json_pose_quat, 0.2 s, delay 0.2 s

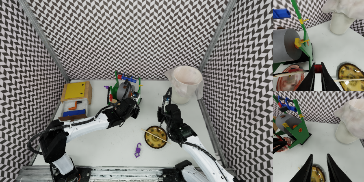R 318 -208 212, 86 15 -50, 17 -98 1, 35. L 353 -54 178, 72 -41 -57, -50 -86 -1, 15. Camera -103 -68 887, 63 2 -78, 1 -100 -1
{"right": {"position": [0.318, -0.208, 0.212], "rotation": [0.041, -0.862, -0.077, -0.500], "gripper": 0.035}, "left": {"position": [0.353, -0.054, 0.178], "rotation": [0.115, 0.853, -0.233, 0.452], "gripper": 0.015}}

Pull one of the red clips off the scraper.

{"right": {"rotation": [0.041, -0.862, -0.077, -0.499], "gripper": 0.036}, "left": {"position": [0.364, -0.107, 0.123], "rotation": [0.146, 0.832, -0.257, 0.470], "gripper": 0.000}}
